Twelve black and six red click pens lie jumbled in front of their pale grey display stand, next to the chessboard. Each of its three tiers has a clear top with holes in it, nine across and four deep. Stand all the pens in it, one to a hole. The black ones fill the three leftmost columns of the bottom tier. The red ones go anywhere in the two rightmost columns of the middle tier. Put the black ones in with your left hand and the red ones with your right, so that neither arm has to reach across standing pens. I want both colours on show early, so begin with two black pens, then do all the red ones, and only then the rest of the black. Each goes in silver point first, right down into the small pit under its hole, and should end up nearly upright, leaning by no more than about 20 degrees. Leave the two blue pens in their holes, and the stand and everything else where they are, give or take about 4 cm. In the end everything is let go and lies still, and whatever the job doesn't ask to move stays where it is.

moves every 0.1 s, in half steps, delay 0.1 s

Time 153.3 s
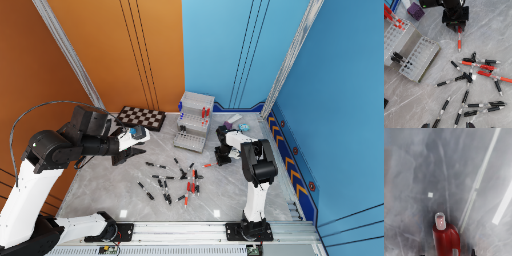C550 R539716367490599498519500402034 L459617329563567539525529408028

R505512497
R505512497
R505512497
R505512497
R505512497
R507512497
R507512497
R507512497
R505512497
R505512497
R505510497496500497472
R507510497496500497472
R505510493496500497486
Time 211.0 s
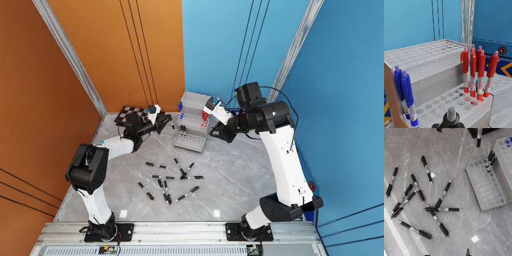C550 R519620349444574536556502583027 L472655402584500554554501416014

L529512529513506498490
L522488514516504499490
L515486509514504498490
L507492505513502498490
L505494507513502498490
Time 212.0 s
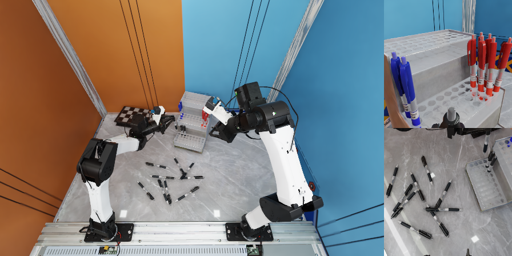C550 R519620349444574536556502583027 L476660407585499553553503415014

L502494498
hold
hold
L500504500
L500506500
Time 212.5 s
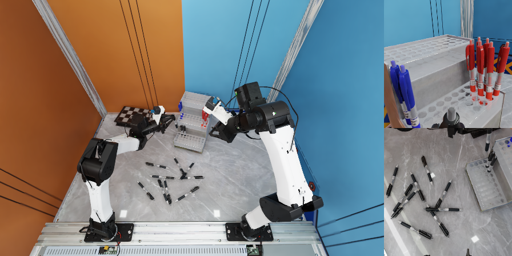C550 R519620349444574536556502583027 L476659407585497552552506415014

L500504500
L500504500
L500504500
L502510502
L504516503
L507530505497500504490
L511536506
L511538508
L511536508502498502490
L505526507
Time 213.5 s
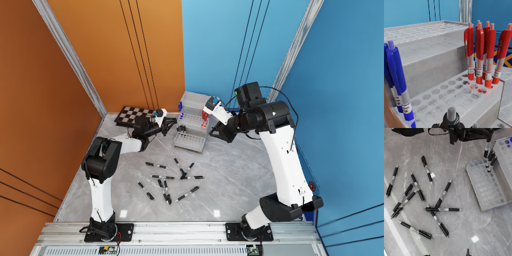C550 R519620349444574536556502583027 L478667407586500551551504414014

L503516507506498501490
L499506506506498499490
L497504506506496499490
L497498506504496499490
L497494504
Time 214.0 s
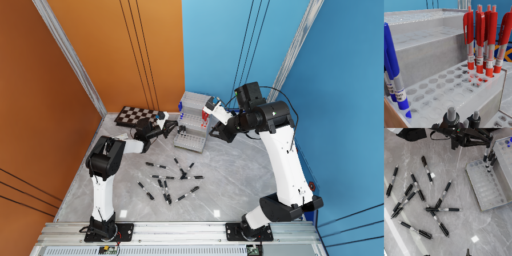C550 R519620349444574536556502583027 L479671408586501550550504414014

L497494504
L497496504
L497496504
L497496504
hold
hold
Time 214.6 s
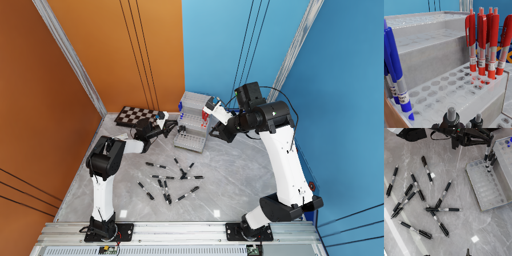C550 R519620349444574536556502583027 L479671408586500552552505414014

hold
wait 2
L500504500
L500508502
L499518504
L499528506
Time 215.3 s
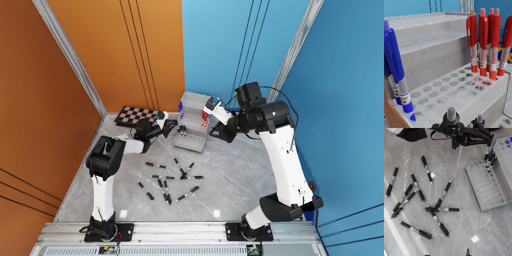C550 R519620349444574536556502583027 L479671409585499552552506415014

L501536508496500501490
L502538511495500503490
L506530513493500507490
L510530514488500508490
L510530512486500510490
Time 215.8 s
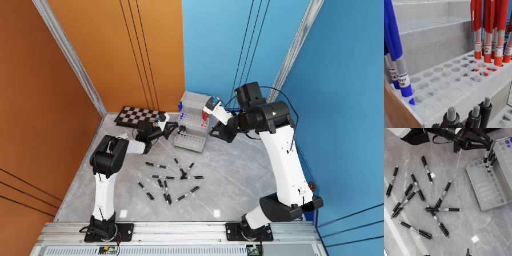C550 R519620349444574536556502583027 L479677410585502552552505415013

L508536510486500510490
L503540507486500508490
L501538504489500506490
L499528504491500505490
L500518502493500503490
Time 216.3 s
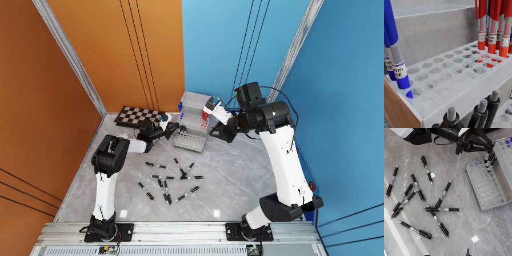C550 R519620349444574536556502583027 L480680411585507552552503415013

L500512502
L500510502
L500510502
L500510502
L500508500
L500506500
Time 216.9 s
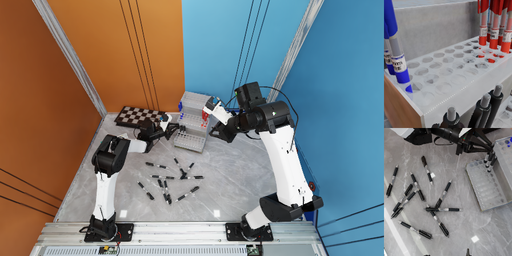C550 R519620349444574536556502583027 L480682412585509552552502415013

hold
hold
L500502500500500500514
L500504500500500500506
hold
hold
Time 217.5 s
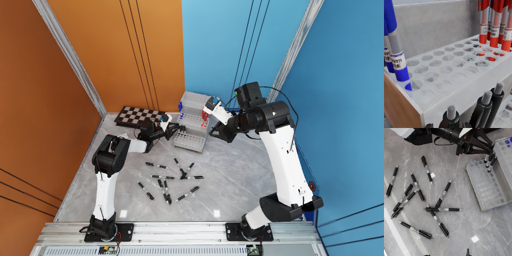C550 R519620349444574536556502583027 L480682412585509552552502415021

hold
L500494500
L500494500
L494492497
L489492494
L473486481
L461478469
L457468458497498508511
L459440456498498512511
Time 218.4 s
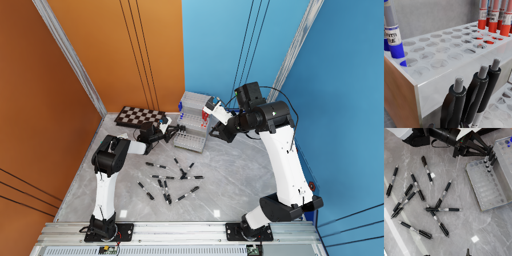C550 R519620349444574536556502583027 L478687409584513552552498415021

L485432445494500523507
L507450434486500536500
L519494416473502550500
L526534399463504563500
L526572383460510578500
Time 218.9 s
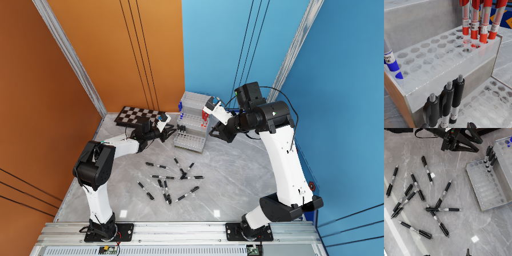C550 R519620349444574536556502583027 L477676399581530551552503415030

L519590377460514589500
L501596362463524599500
L482594349464532605500
L451574335467542610500
L430558330468550612500
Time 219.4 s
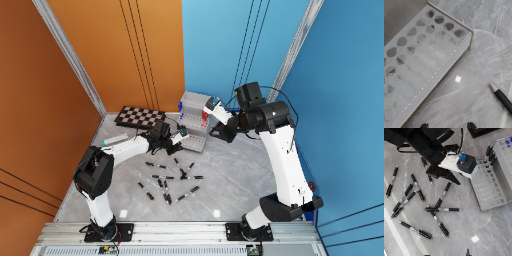C550 R519620349444574536556502583027 L486690376558576529535509407030

L407540334471556609500
L394526340470558604500
L398530375473548585500
L411536405478536567500
L431540441482522544500
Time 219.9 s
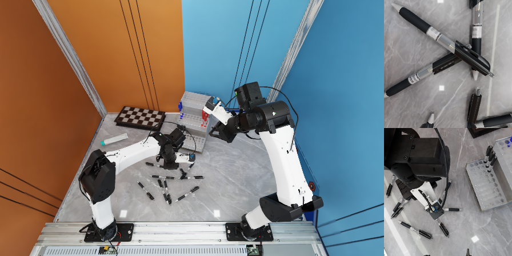C550 R519620349444574536556502583027 L478695351513599507496507400030

L452538463487512528500
L464528473491504519500
L472520477492502513500
L477512480492500509500
L479510482493500507500
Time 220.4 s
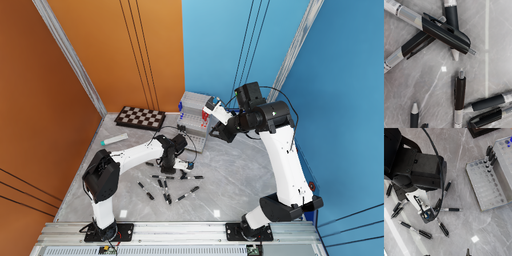C550 R519620349444574536556502583027 L473699347501600504488504401030

L481508482493500507500
L481508480493500507500
L485506483493500507500
L488502488495498505500
L491500492
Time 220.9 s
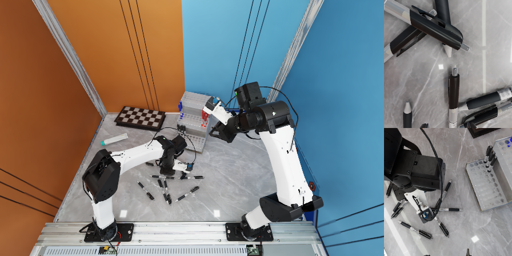C550 R519620349444574536556502583027 L472700346499600502487501401030

L495500495
L496500497
hold
hold
hold
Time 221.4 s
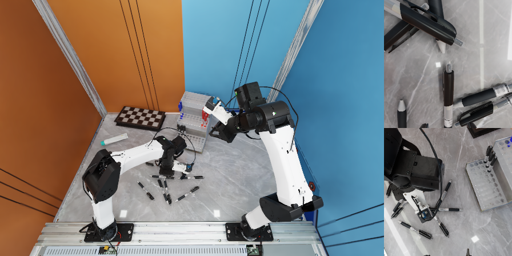C550 R519620349444574536556502583027 L471701345497600500487500401030

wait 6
L500504502
L498512502
L497530504500500502500
L499544508
L502554511
L504566511
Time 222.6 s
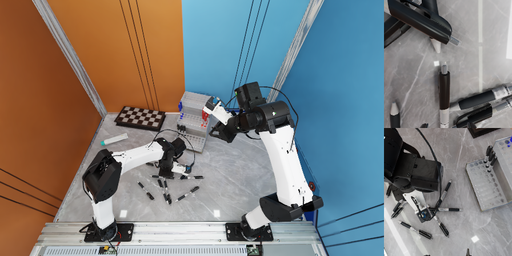C550 R519620349444574536556502583027 L469704344496600499488499401030

L506564511
L508554514
L508540514
L508528514
L506522511
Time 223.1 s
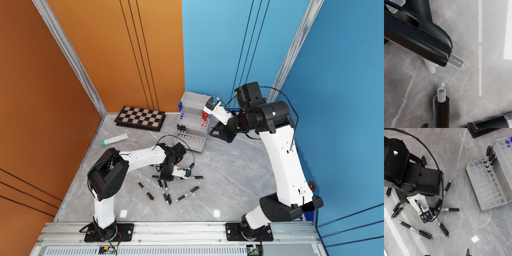C550 R519620349444574536556502583027 L469713344496600499488499401030

L504518511
L503516509
L501516506
L501514506
L501514506
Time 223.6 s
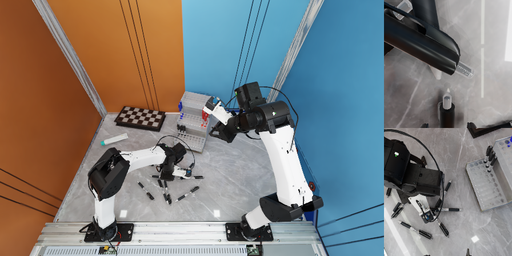C550 R519620349444574536556502583027 L470714344497600500488500401030

L499512504
L501506504
L499500504
hold
hold
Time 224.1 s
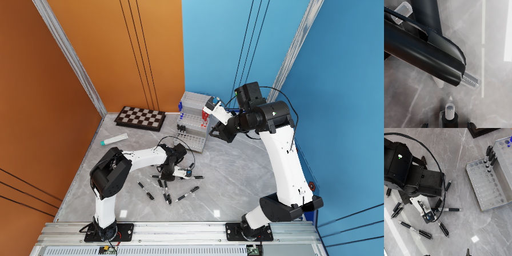C550 R519620349444574536556502583027 L470715345497600500488500401030

hold
hold
hold
L500500500500500500477
L500500500500500500477
L500500500500500500488
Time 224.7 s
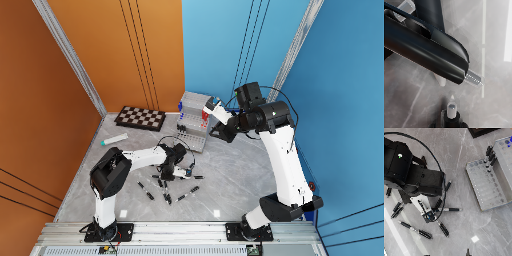C550 R519620349444574536556502583027 L470715345497600500488500401014

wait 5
L500492498
L498486498
L510460510505498493500
L522436524509494483500
L551404568526484454500
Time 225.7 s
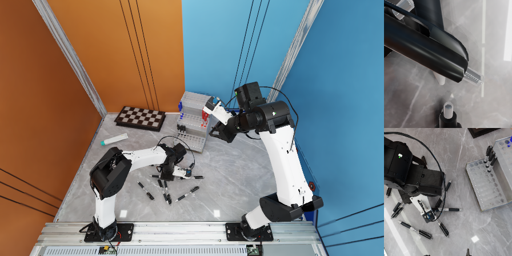C550 R519620349444574536556502583027 L470715345496600500488499401009

L577376609543476428500
L596350638554468402500
L606340652556464386500
L599330645551468379500
L592314640548474374500
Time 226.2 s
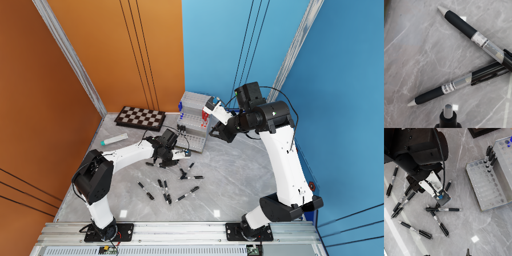C550 R519620349444574536556502583027 L479698364534591525511522403009

L572282622550486375500
L557252605556496376500
L530226570563508381500
L509212542568518388500
L478218512570520400500
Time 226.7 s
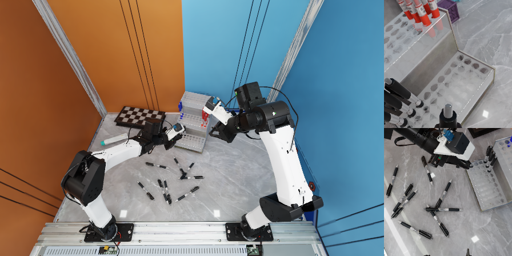C550 R519620349444574536556502583027 L485671386575544549541526413009

L452228494570518411500
L431286502550492421500
L418338518529472428500
L450434520500464439500
L480508521480464450500
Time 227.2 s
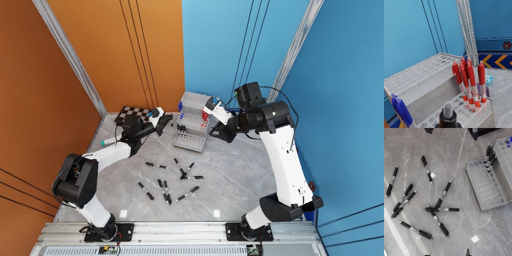C550 R519620349444574536556502583027 L474643393581496559558522422009

L520556516478476466500
L548584516477488480500
L557564524488496488500
L551532533498498489500
L539492533508500489500
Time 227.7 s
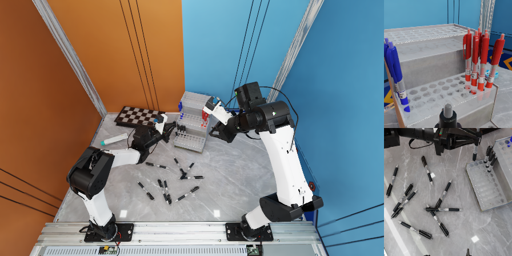C550 R519620349444574536556502583027 L479664397573503568568500427009

L533460530516500489500
L524444516518500487500
L519442505518500489500
L514448502516500489500
L512450502516500491500
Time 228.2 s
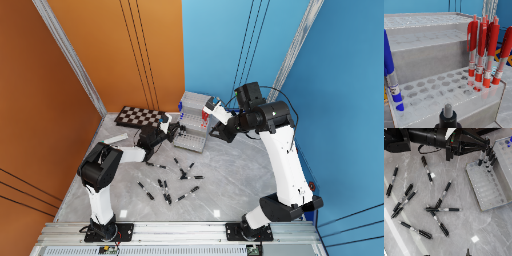C550 R519620349444574536556502583027 L482667401573504569569498427009

L510450502516500491500
L510450502516500491500
L510456502514500490500
L506468501509500493500
L502484500505500497500
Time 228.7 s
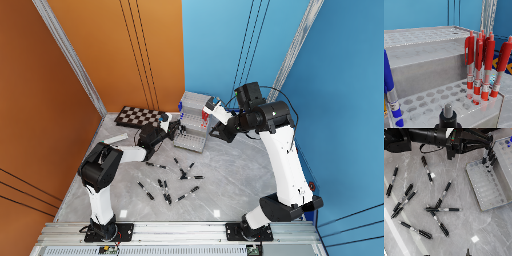C550 R519620349444574536556502583027 L483662401573498569569500427009

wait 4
L502508500
L504512501
L508526503
L511538504
L513544504
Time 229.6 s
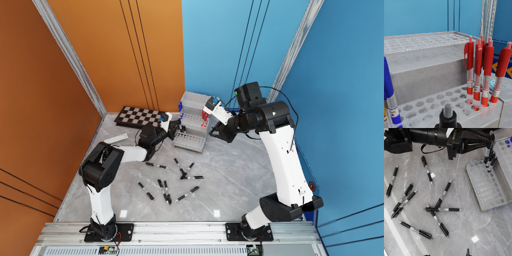C550 R519620349444574536556502583027 L484663401573496569569501427009

L511540504500498500500
L508528501
L506520501
L502512500
L500512500
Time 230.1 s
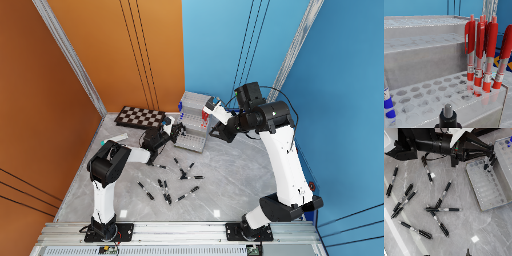C550 R519620349444574536556502583027 L486670402572497569569500428009

L500508500
L500506498
L500506498
L500506498
L500508498
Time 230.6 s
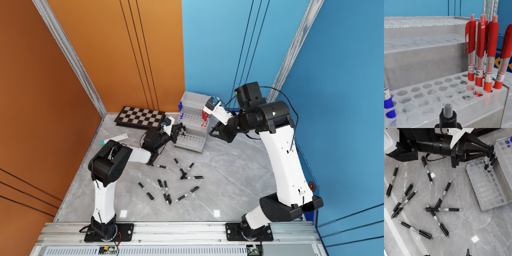C550 R519620349444574536556502583027 L486671402572496569569500428009

L500508498
L500508498
L500508498
L500506498
L500506498
L500504498
L500504498
L500504498
L498504500
L498504500
L498504500
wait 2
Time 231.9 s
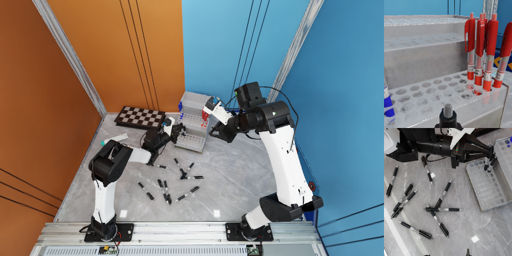C550 R519620349444574536556502583027 L486671402572496569569500428009

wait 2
L500504500
L500508500
L502516502
L502522502500500502500
L505526505497500504500
L505526507497500504500
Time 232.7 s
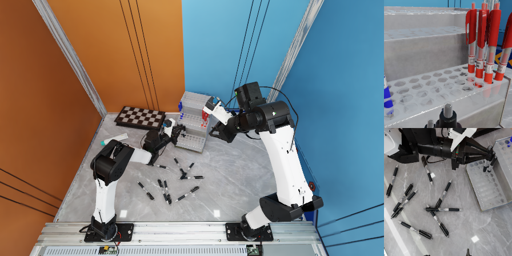C550 R519620349444574536556502583027 L486675402572498569569500428009

L508520512493500507500
L514522515488502512500
L517520519485502514500
L517522519483502515500
L516522515485502514500
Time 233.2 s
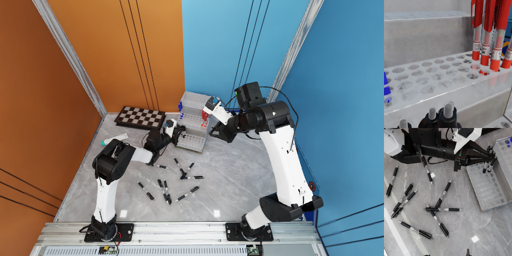C550 R519620349444574536556502583027 L487679404572504570570499428009

L514524511488502512500
L511520506492502509500
L509516506497502506500
L507508505
L508504503
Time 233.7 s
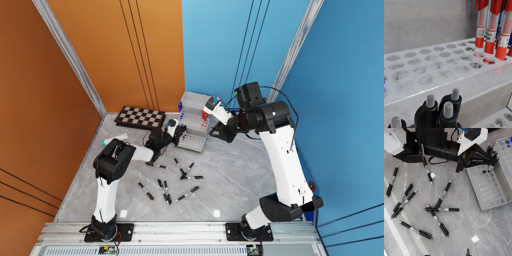C550 R519620349444574536556502583027 L488683405572511569569498428009

L506502503
L506502503
L506502503
L506502503
hold
